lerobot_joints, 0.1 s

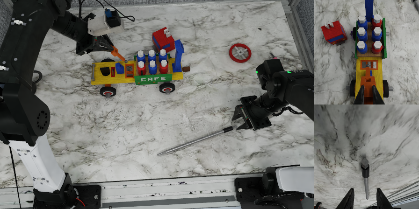R joints 2 82 46 -58 -22 76, 198 -233 58, -10 36 -93, -96 -26 0, 32. L joints -7 116 116 -80 36 78, 402 152 212, 5 -60 -80, -100 -4 -4, 12. Camera -24 27 790, 38 -1 -93, -5 -100 -1
{"right_j1.pos": 2.5, "right_j2.pos": 82.4, "right_j3.pos": 46.4, "right_j4.pos": -58.4, "right_j5.pos": -21.9, "right_j6.pos": 76.5, "right_grip.pos": 35, "left_j1.pos": -7.3, "left_j2.pos": 116.2, "left_j3.pos": 116.2, "left_j4.pos": -80.3, "left_j5.pos": 35.9, "left_j6.pos": 77.8, "left_grip.pos": 13}

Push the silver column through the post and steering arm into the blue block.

{"right_j1.pos": 2.5, "right_j2.pos": 82.4, "right_j3.pos": 46.4, "right_j4.pos": -58.4, "right_j5.pos": -21.9, "right_j6.pos": 76.5, "right_grip.pos": 36, "left_j1.pos": -6.6, "left_j2.pos": 117.8, "left_j3.pos": 115.2, "left_j4.pos": -80.4, "left_j5.pos": 39.0, "left_j6.pos": 79.4, "left_grip.pos": 0}
